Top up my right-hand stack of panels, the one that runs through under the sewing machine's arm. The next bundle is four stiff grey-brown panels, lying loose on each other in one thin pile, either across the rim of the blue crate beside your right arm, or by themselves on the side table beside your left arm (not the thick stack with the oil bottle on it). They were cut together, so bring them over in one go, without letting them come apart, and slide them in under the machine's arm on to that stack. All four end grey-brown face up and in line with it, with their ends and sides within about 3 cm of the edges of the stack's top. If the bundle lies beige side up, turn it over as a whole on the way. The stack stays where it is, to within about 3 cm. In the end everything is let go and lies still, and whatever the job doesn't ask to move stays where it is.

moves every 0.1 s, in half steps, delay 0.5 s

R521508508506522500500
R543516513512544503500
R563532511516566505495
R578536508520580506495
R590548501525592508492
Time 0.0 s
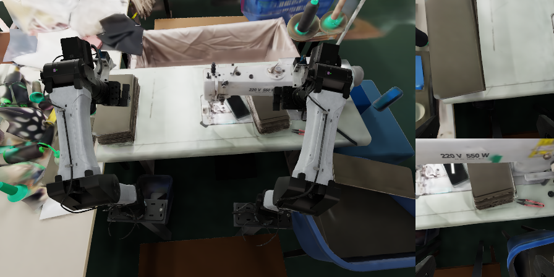C559 R563643365500588547600501497095 L425642369500587549600503495094

R599558496531602508495
R605568490535608509492
R609566491542612507494
R611562491550612506492
R611560489556612504495
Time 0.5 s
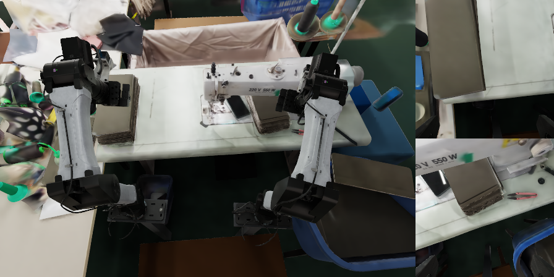C559 R573652365514587547593505464088 L425642369500587549600503495094

R610556485564612503492
R608552482568610501494
R606548478574608498492
R604544474579606494495
R599540468581602492492
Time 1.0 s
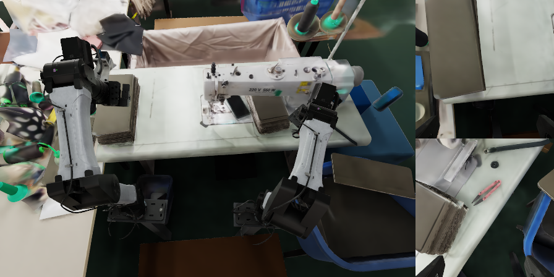C559 R590674359538583542550519416075 L425642369500587549600503495094

R595540463583600490494
R584540456581594490495
R574538450581588488500
R562530447573578488500
R554524446567572485500
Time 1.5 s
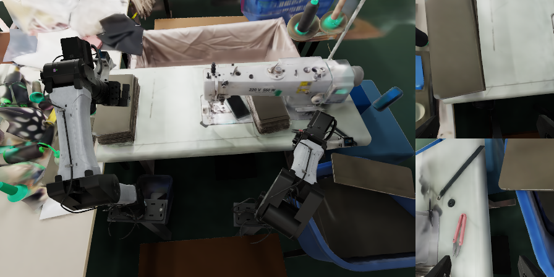C559 R607692351561571534490550414063 L425642369500587549600503495094

R544512455557560484500
R535506459549552486500
R529498464541542485500
R525498466535536487500
R517504467525530490500
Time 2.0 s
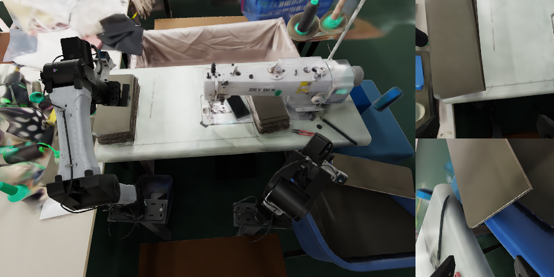C559 R617707339576561522454575454058 L425642369500587549600503495094

R509510467518526495500
R506504474510518495500
R506500480506512496500
R503498486502510496500
R503500486500508498500
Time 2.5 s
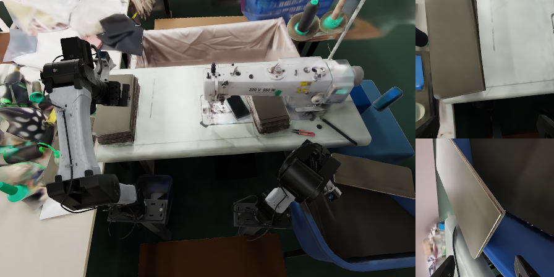C559 R620712333583554515449584483058 L425642369500587549600503495094

R501502486500506498500
R501504486498506498500
R499504488
R499502492
R500498496
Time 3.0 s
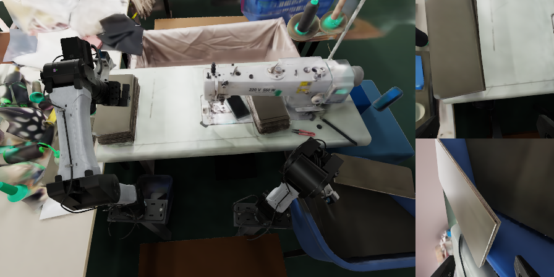C559 R621712331584552514449586491058 L425642369500587549600503495094

hold
hold
hold
hold
R518494505505498488500
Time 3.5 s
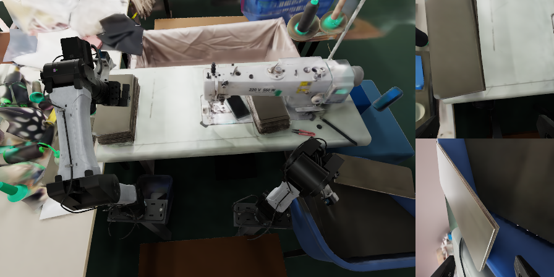C559 R621713330585551511450586492058 L425642369500587549600503495094

R537488511510496477500
R547500510508496477500
R551502512506494478500
R555494520508492479500
R560488527508490479500
R560490529508490479500
R556496526506490480500
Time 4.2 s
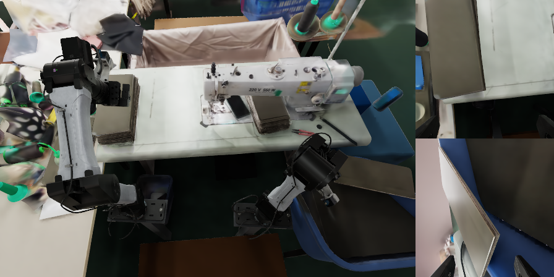C559 R624716328587548509452588493058 L425642369500587549600503495094

R550508522501492486492
R549514518501492488492
R533510513497492492475
R517508509494492496479
R507486511490492495482
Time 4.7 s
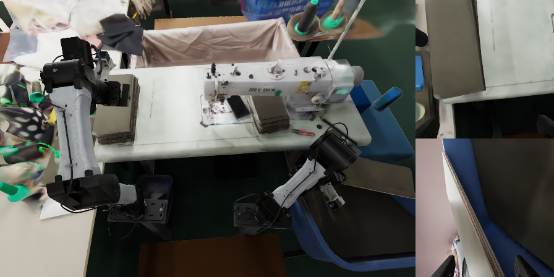C559 R634720329591540509460592495056 L425642369500587549600503495094

R507474513489492493491
R507464513487490493490
R507460511485492493493
R507460511485492493490
R507464511482492495493
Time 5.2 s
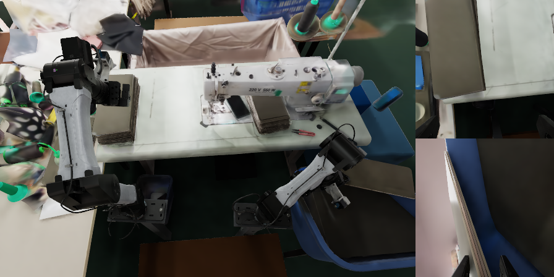C559 R639720329593535509465593494025 L425642369500587549600503495094

R507464511484492495485
R507470511484494497488
R500496506487496509493
R494510504487496515494
R488492503495496516494
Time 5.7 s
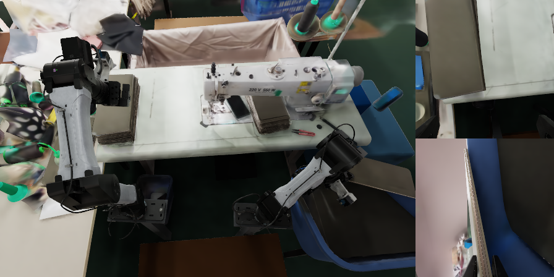C559 R642710330596527510474596488010 L425642369500587549600503495094

R480476502499494514494
R480446504506494506494
R483420507512494497495
R493434511512494495495
R501452516511494493495
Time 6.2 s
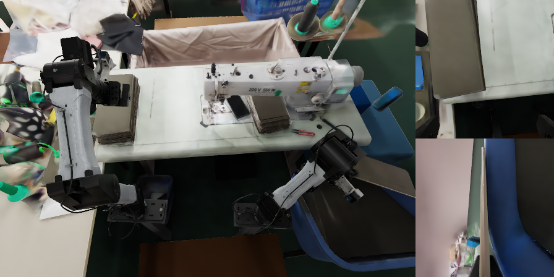C559 R642706331595528510474595483007 L425642369500587549600503495094

R503476518508494495495
R505482518506494494495
R506474521509492493495
R506472521509492491495
R507472519509494491495
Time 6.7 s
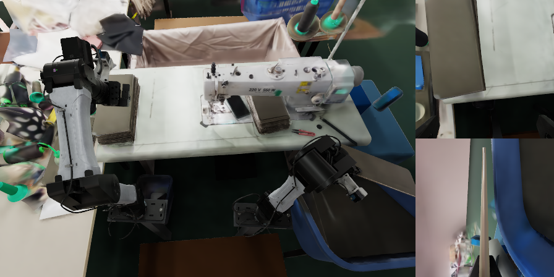C559 R639697329595530510471595485007 L425642369500587549600503495094

R507472515507496491495
R507472511507498491495
R508474507507498492495
R508478505505500492495
R506482502504500494495
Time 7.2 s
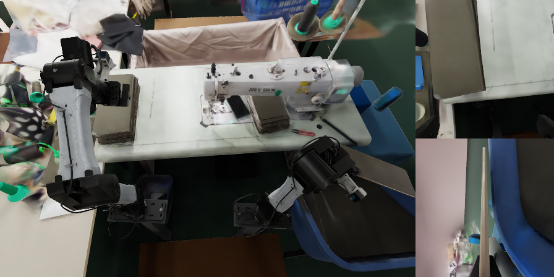C559 R639698330594532512470594485007 L425642369500587549600503495094

R506490500
hold
hold
hold
hold
